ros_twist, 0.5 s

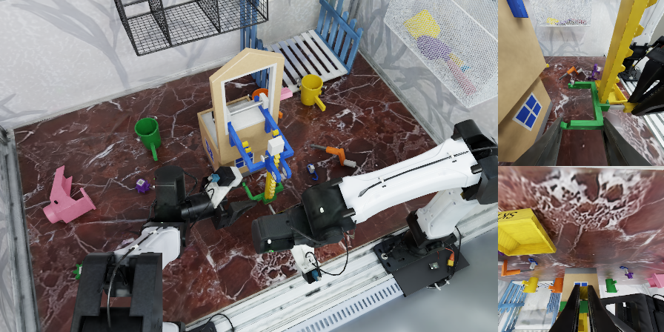R 141 -2 116, 48 4 -88, -5 100 1, 12. L 234 40 125, 3 -96 -26, -100 -3 -1, 52. Camera -105 181 857, 47 -21 -86, -40 -92 0

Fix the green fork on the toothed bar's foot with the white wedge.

right_twist: {linear: {x: 0.000, y: 0.000, z: -0.001}, angular: {x: 0.00, y: 0.00, z: 0.00}}
right_gripper: {position: 0.000}
left_twist: {linear: {x: 0.000, y: 0.000, z: 0.001}, angular: {x: 0.00, y: 0.00, z: 0.00}}
left_gripper: {position: 0.012}
